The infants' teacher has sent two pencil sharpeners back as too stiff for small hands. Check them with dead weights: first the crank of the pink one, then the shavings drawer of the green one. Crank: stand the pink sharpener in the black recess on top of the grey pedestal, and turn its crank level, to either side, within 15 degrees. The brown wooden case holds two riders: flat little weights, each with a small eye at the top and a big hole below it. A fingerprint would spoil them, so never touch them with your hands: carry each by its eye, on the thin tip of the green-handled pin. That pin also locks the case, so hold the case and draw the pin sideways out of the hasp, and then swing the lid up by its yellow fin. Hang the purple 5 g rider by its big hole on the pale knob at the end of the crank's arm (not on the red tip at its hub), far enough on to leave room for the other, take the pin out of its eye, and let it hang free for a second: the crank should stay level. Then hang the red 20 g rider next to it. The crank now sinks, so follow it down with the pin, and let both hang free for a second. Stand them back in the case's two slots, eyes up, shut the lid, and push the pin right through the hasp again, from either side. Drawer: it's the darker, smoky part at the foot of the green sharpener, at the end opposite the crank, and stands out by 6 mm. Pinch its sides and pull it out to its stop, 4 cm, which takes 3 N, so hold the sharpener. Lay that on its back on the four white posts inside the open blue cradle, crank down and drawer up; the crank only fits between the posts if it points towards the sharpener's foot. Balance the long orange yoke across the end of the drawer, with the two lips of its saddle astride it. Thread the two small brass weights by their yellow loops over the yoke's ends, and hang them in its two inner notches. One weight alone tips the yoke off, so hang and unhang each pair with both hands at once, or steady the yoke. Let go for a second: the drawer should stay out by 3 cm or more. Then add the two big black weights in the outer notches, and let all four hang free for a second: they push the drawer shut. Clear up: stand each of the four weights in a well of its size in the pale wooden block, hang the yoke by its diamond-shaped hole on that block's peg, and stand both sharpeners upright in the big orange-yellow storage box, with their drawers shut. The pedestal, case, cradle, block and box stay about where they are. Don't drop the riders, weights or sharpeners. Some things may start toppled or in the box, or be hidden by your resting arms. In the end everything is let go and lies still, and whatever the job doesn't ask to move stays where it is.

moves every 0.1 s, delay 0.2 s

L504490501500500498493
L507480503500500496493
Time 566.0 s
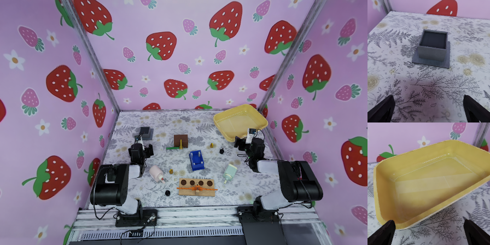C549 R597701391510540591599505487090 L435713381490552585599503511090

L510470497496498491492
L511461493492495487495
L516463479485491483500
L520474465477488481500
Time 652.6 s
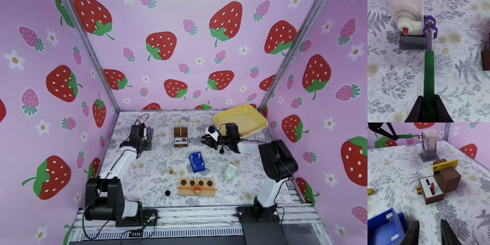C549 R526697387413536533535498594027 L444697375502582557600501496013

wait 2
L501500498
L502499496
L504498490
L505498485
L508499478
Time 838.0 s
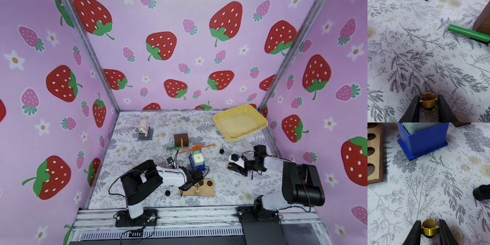C549 R567716352430564530532491594022 L484719345465566567588498547022

R494467516495484501490 L498468487500516502490
R483465523495477501490 L496472489500523502490
R473461533496471501490 L493477496501529503490
R468460536497468501490 L497478504502532503490
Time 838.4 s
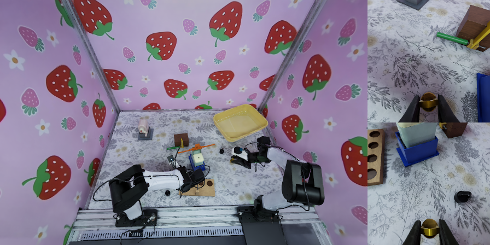C549 R568706358428565525524490596022 L485709342474566571592495538022

R469464530496471501490 L505477509503537502490
R471469521495474501490 L510475512504540501490
R472477505493481501490 L514474512505543501490
R472482496493486501490 L517473511506545501490
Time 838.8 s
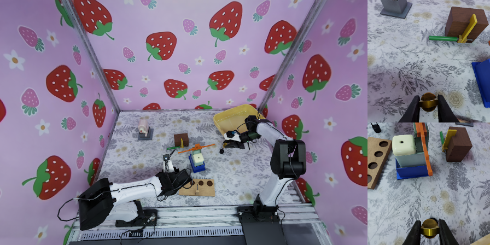C549 R557694375425566504494488599022 L480704340494566575600498509022

R476493484492491501490 L519474511506547502490
R480499482492495500490 L520475510506549501490
R486503486493498500490 L523475512506550501490
R491504490493500500490 L526475512505552500490
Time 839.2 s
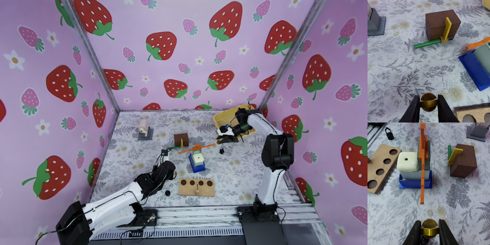C549 R547690376425566491479490597022 L477699344520566573597500474022

R496502495495501500490 L527474512506554499490
R499500498497501501490 L526467513508554496490
L524467511509554494490
R500500498 L522469509509554494490
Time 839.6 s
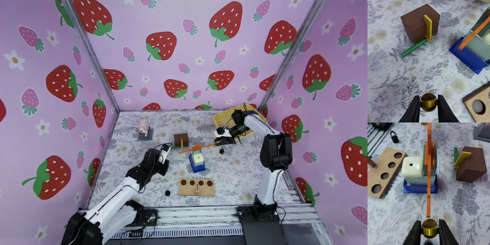C549 R544691374426566487477494597022 L476699349542571557580501440022

R500500498 L522473507509551493490
R500499498 L522476505509546493490
R500499498 L530482497507538492490
R500499498 L537487492505531492490
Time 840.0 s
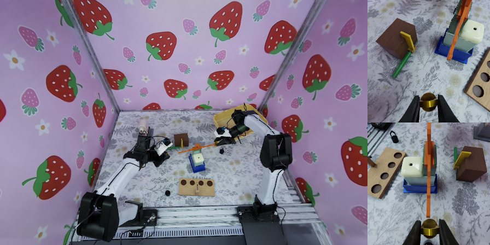C549 R544691374426566487477494597022 L477696355563570533547499412022

R500499498 L536488493504520493490
L534487499504512494490
L523484506505505494490
L516483512505501493490
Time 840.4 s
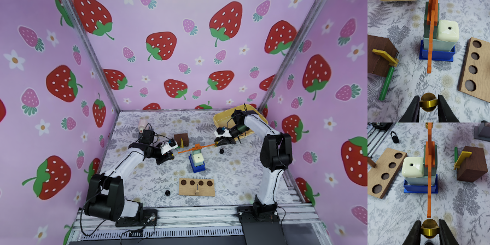C549 R544691373426566486477495597022 L484697353570569515523498403022

L510483513505500494490
L509483511505500494490
L509483510504500494490
L508483510504501494490
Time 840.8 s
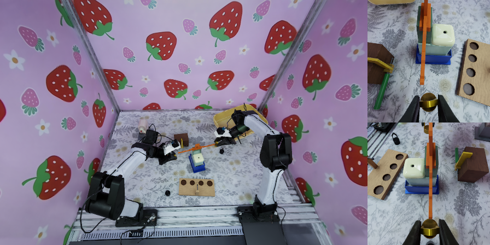C549 R544691373425565485477496597022 L487697353571569514520498402022

L508484509504501494490
L508485507504501495490
L506490503502501496490
L504494501501501497490
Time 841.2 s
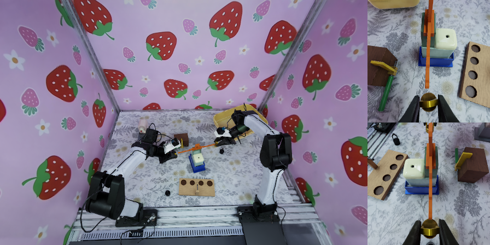C549 R544691373425565485477496597022 L488695355572567516521500402022

L503496500
L502498499
hold
hold
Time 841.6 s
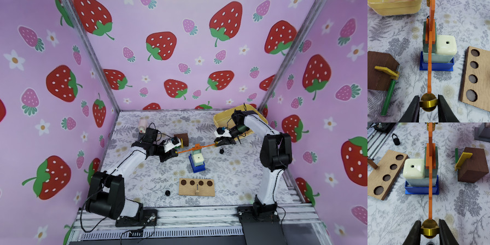C549 R544691373425565485477496597022 L489693356574565516520501402022

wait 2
R497500500 L502500501499500504490
R493501499500501499490 L505500502498500508490
R494501499 L503501502498499508490
R495501499 L498507500497498507490
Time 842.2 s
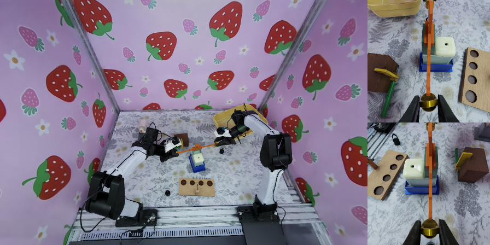C549 R544691373425565485478496597022 L490692356575564516519502402022

R497500499 L492512498496497506490
R498499499 L492512499496497505490
R498499499 L493511500497497505490
R498498499 L494511500497497505490
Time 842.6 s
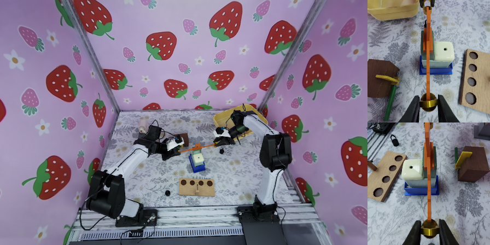C549 R543692373425565486479498598023 L492690357574566515517503402022

R499497499 L495509499497498504490
R500497500 L496506499498499502490
R501497500 L497504499
R501496500 L499502499
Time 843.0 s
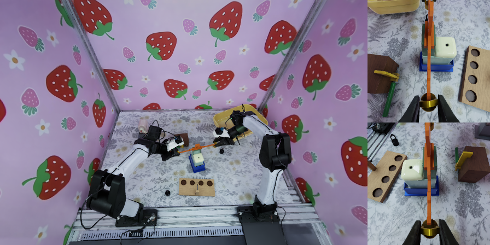C549 R543692373425565485479498598023 L491692357571569515519501402022

R501497500
hold
hold
hold
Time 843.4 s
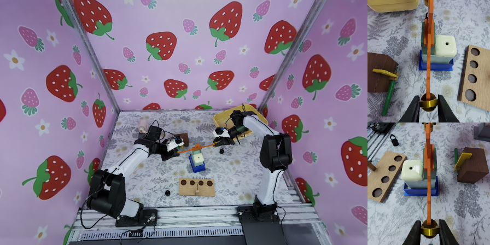C549 R543691373425565486479496598023 L491693356571569514519501402022

hold
R499501499 L502501501
R497501499 L505500502501500500490
R494501498 L509499504
R490500498 L513498505
R489500497 L516497507
R489499498 L517495509503499498490
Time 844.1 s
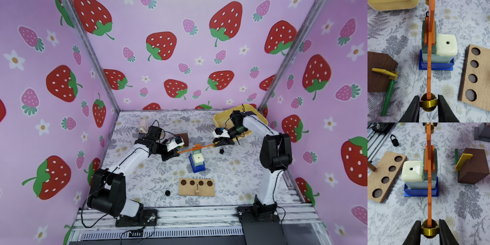C549 R542691372425565486478496598023 L491694356570570514519500402022

R489500499 L514493509503498498490
R489500499 L512492509503498498490
R490500500 L509492508503499498490
R492500500 L507492507503499499490
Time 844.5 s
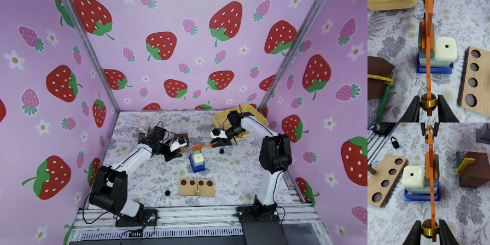C549 R538691371426565485478496597023 L495695356570570513519499402022

R496499501 L505491507503499499490
R498500501 L505490507503499499490
L505490507503500498490
L505490507504500498490
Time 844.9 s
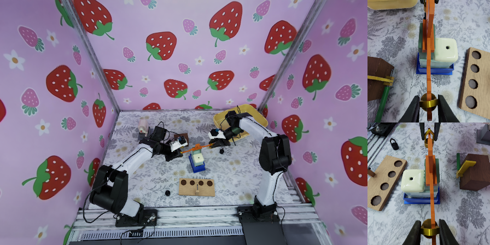C549 R536691370426565486478497597023 L495696357570570513520498402022

L505492505503500499490
L504495503
L502497502
L500498502
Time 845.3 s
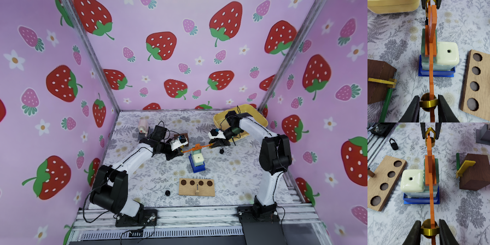C549 R536691371426565486478497598023 L496694358571569514520500402022

hold
hold
R498500500 L501500501
R496500499 L503500501
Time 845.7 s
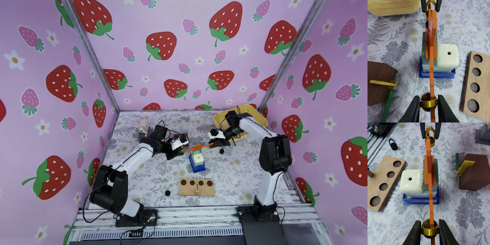C549 R536691371426565486479496598023 L497693358571569515520501402022

R493500498 L507500502
R491500498 L510501502
R490499499 L511501502
R490499499 L511501503
R490500499 L511500503
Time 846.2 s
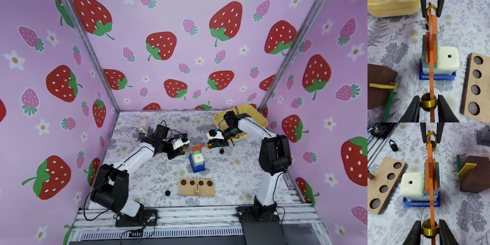C549 R533691370426565486478497598023 L499693359571569515520501402022

R489500499 L512499504
R491500500 L510500503
R493500501 L508500503
R497500502 L504501502
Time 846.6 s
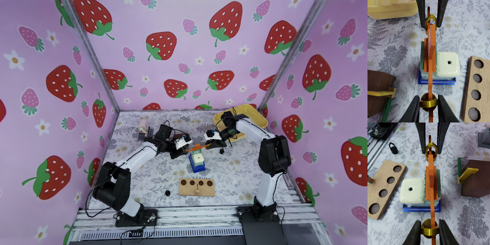C549 R530691369426565485478497597023 L502693359571569515520501402022

R499500502 L502500502
R500500502
hold
hold
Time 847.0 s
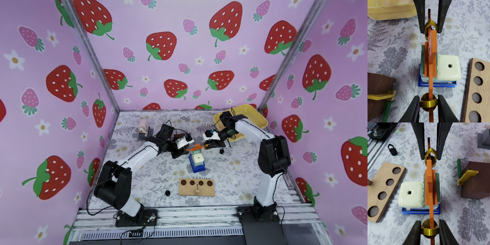C549 R529691369426565486479497598023 L504693360570569515520501402022

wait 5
R500505501499499500490 L498506495499500498490
R501509502 L497512490498499497490
R501509502499498500490 L499511493500499495490
R501508502500497501490 L501506496501498494490
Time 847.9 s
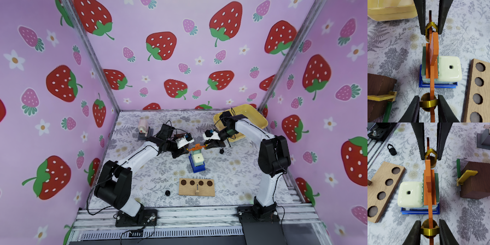C549 R528691369426565486479496598023 L504693361571569516521501402022

R501508502500497501490 L502496500503499494490
R501508502 L502493500503500495490
R501508502 L500495496501501496490
R501508502 L499497493
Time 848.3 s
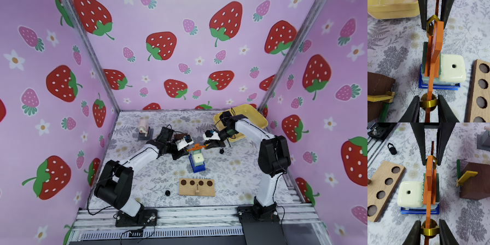C549 R528691369425565486477495597023 L504696361572567518523502403022

R500507501 L499498492
R499503501 L499499492
L499499493
R499497501 L499498495
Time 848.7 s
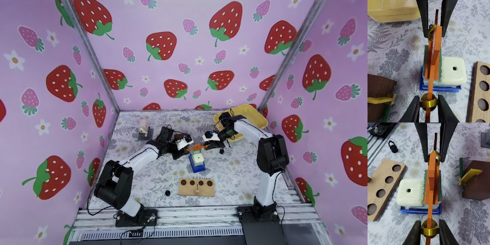C549 R528694369426565484476496597023 L505696361573566519523502403022

R499498501 L499499497
hold
hold
hold
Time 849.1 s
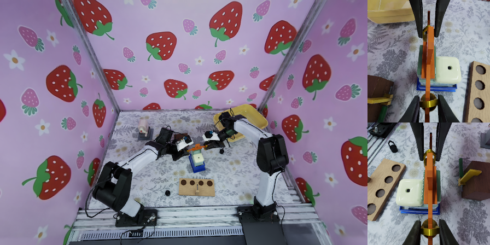C549 R528693369426565484475496597023 L505695359574565517522501402022

hold
R500500500500500500532 L499500501500500501533
R501500500500500500532 L500500501500500501533
R501500500500500499521 L500500501500500501520
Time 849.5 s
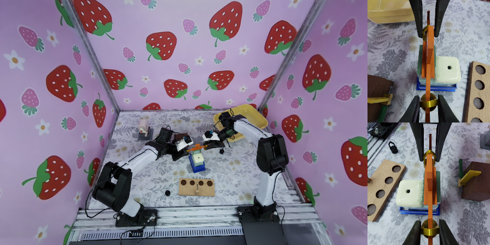C549 R528693369425565484475496597028 L505695359574565517522501402028

hold
hold
R501502500
R501502500
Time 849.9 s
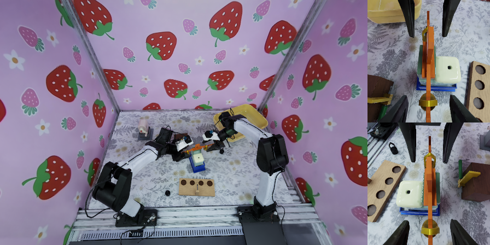C549 R528693369425564484475496597053 L505695359574565517522501402054

R501502500
R501502500
R501502500
R501502500
R501502500
